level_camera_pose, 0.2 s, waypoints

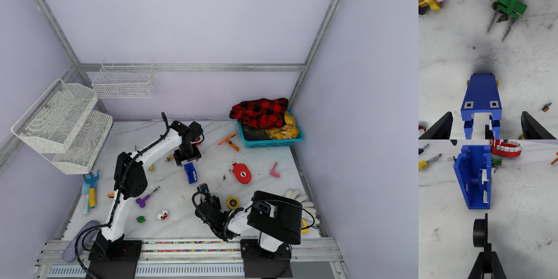R -23 837 319, -32 50 81, 93 -1 37, 7. L -96 775 467, 3 100 2, 92 -3 38, 75. Camera 883, 0 79 62, 100 -1 0
R494709330468550581593499537007 L476694367503600502592497538075

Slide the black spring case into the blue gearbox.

R494709330468550580593499538000 L475691365501600500592499539076
